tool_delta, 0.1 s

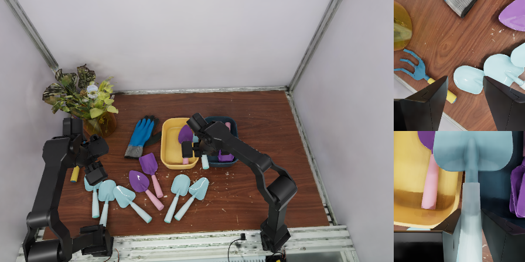R 34 860 438, -11 97 22, 99 9 13, 18. L -371 792 367, -5 95 29, 56 27 -78, 37. Camera 967, 1 84 53, 100 -1 0

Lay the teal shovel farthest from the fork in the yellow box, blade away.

R531440510503504508482 L500500500500500500501
